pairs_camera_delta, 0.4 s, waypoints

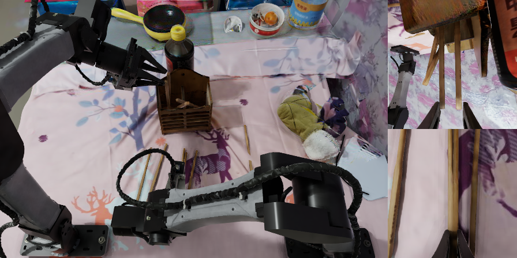R -43 191 716, 6 4 100, 99 11 -6, 11. L -77 -122 651, 88 26 39, 13 -93 33, 29. Camera 733, -1 -49 -87

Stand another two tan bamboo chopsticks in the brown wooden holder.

R: position x=+6 y=+7 z=-4 rotation rx=-1.9 ry=+1.4 rz=-0.3 grip=-11 | L: position x=-22 y=+16 z=-14 rotation rx=+7.2 ry=-1.6 rz=+9.8 grip=-1
